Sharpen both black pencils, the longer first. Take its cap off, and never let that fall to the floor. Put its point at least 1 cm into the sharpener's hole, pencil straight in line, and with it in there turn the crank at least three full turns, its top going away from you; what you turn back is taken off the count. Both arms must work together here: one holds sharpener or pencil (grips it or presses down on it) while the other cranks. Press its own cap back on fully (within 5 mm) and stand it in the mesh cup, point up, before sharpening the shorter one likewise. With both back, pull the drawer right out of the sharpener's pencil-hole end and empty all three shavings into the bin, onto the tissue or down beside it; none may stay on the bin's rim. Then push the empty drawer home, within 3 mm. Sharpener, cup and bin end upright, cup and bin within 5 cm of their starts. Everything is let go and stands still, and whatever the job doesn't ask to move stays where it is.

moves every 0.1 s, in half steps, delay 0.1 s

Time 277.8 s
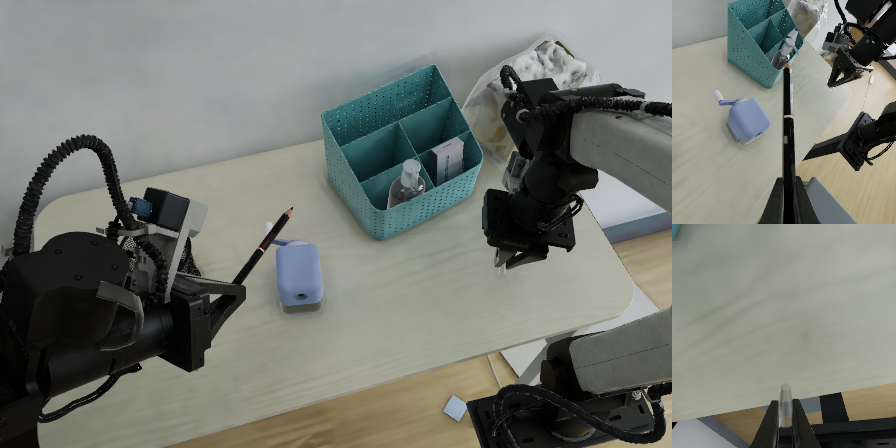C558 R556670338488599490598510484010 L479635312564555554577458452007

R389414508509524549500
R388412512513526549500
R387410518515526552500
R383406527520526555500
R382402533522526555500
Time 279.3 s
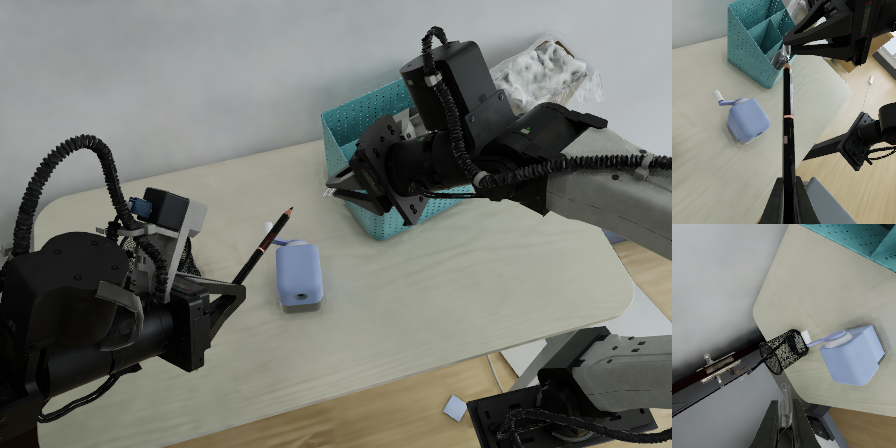C558 R502639347428564526554575462010 L479635312564555554577458452007

R479458494514504513500
R484460497514504513500
R489460502514504513500
R493460505514502513500
R493462503514500513500
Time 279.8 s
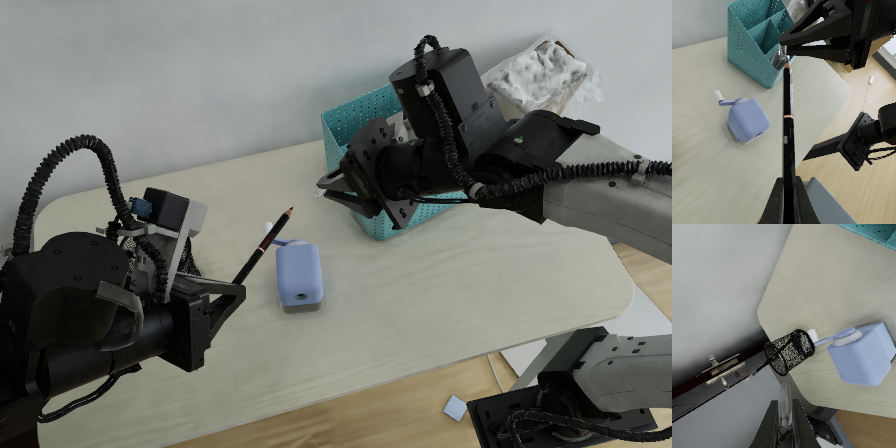C558 R499638346428563529551577461010 L479635312564555554577458452007

R494462501514500511500
R494462501512500510500
R494466501510500510500
R496478501507500507500
R496490501
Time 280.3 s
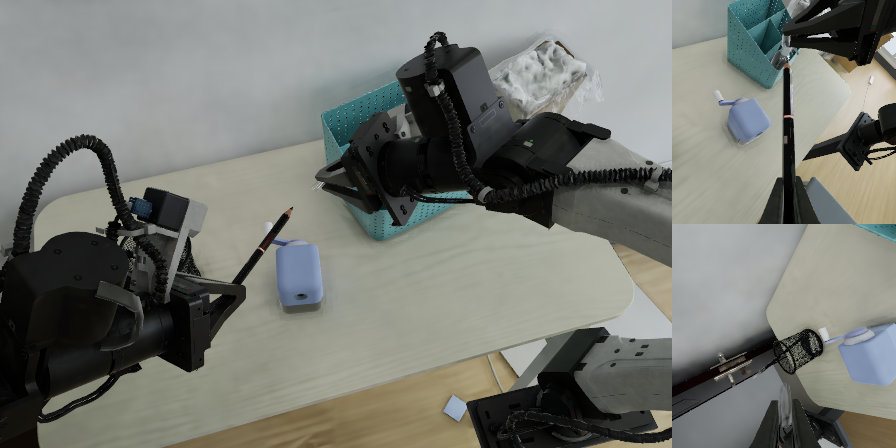C558 R499635346426559532548580464010 L479635312564555554577458452007

hold
hold
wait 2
R499502496500498498500
R494502489500496498500
R490502486500494498500
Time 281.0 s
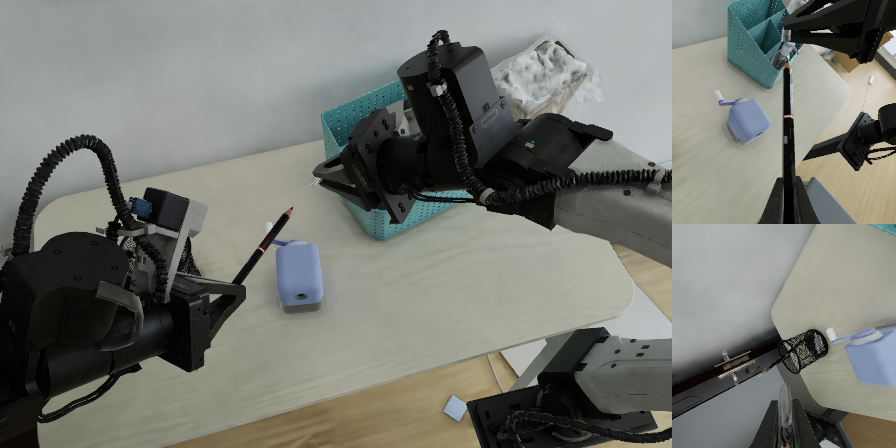C558 R498633346425557533547582466010 L479635312564555554577458452007

R491502484500494500500
R492502486500494500500
R493502484500494500500
R491500484500494500500
R489500484500492500500
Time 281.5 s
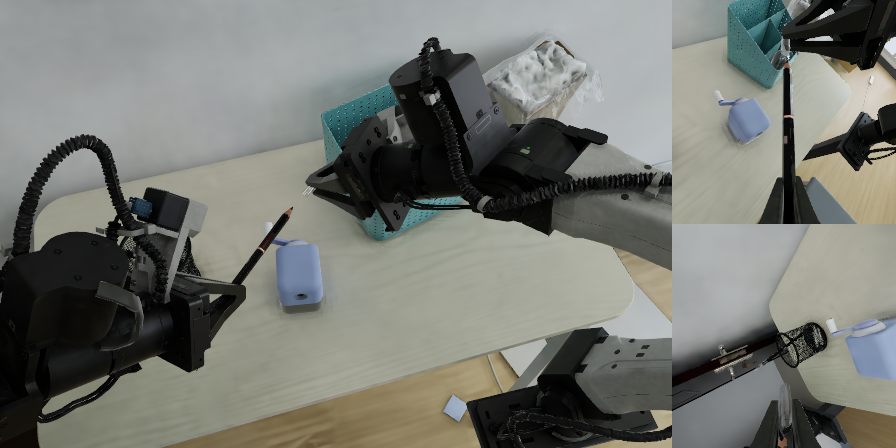C558 R496633343423557530548581468010 L479635312564555554577458452007

R491500484500494500500
R491500484500494500500
R489500482500492500500
R488500477498490500500
R485500473498488502500
